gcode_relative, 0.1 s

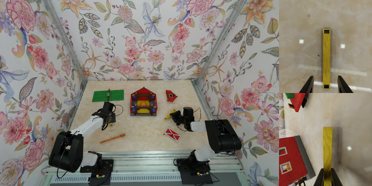R 348 -229 30, 68 38 -63, -48 -42 -77, 10. L 303 259 64, 47 6 -88, 12 -99 0, 35. Camera -130 47 872, 65 -2 -76, -1 -100 1

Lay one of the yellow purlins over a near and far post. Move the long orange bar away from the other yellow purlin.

T1 G91 G1 X-0.6 Y0.0 Z-1.8 A0.0 B0.0 C0.0 S0.0
T2 G91 G1 X0.0 Y0.0 Z0.0 A0.0 B0.0 C0.0 S36.1
